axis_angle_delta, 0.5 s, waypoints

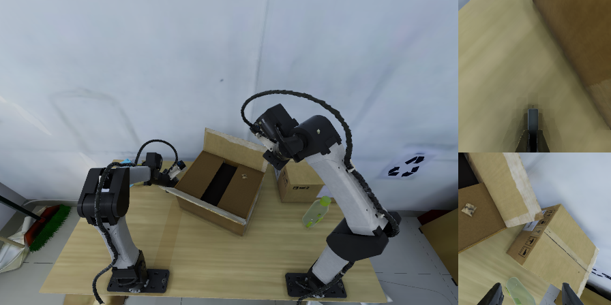R 310 -152 359, 61 -11 -79, 55 -65 52, 54. L 402 249 17, 36 -47 -80, -77 -64 2, 8. Camera -109 11 810, 68 0 -74, 2 -100 2

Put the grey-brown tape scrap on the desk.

right position: 2.9 6.9 -3.1; rotation: 0.90 0.33 -0.28 18.4; gripper: 5.2
left position: 0.2 -0.1 0.5; rotation: -0.41 -0.79 -0.46 1.1; gripper: 0.0
